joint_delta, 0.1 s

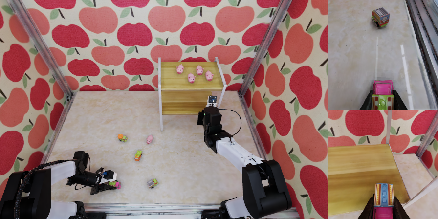R joints 12 84 47 13 20 8, 440 -266 195, 91 -16 -38, -16 -99 2, 27. L joints 5 82 23 -39 50 98, 146 187 27, -2 -78 -63, -100 1 2, 28. Camera -110 -40 890, 63 -1 -78, -2 -100 0

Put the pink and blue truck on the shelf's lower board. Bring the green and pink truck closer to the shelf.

R480560529554471494496 L496504499518511494522
